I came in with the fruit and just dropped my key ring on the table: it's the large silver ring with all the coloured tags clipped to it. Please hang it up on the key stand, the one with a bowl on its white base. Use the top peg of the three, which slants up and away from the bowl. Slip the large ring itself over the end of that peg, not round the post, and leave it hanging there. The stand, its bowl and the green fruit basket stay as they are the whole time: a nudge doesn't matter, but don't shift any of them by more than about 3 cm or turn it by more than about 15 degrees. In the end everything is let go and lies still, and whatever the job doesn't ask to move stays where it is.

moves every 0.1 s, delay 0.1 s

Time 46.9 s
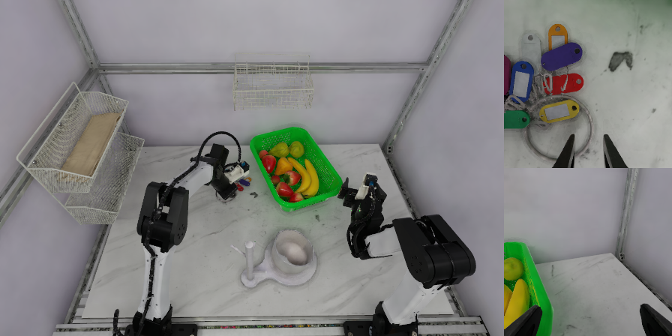C549 R593681391529505595596497471093 L482712399530592523563499422024

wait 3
L499506498
L499511497
L499516496
L499517496
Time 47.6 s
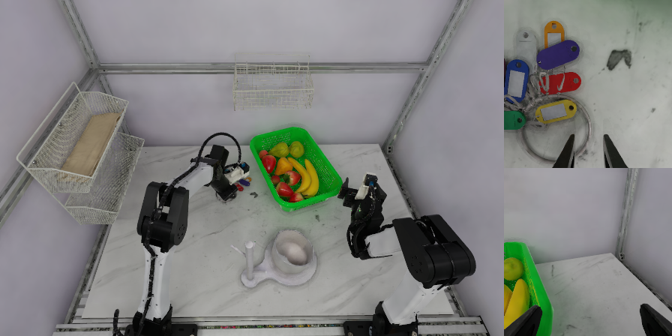C549 R593681391529505595596497471093 L482713398531593523562498422024

L499515499
L500513501
L500512502
L500514501
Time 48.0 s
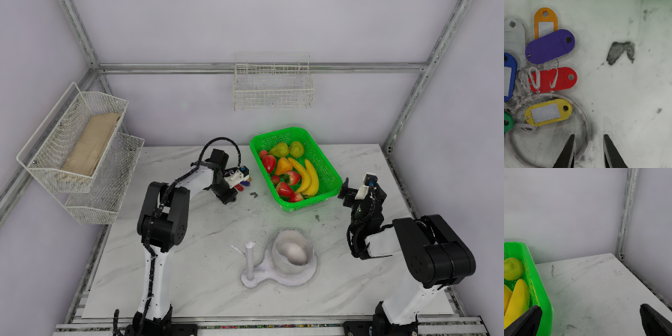C549 R593681391529505595596497471093 L482716398531592523562499422024

L499515499
L499516499
L499515499
L500514500
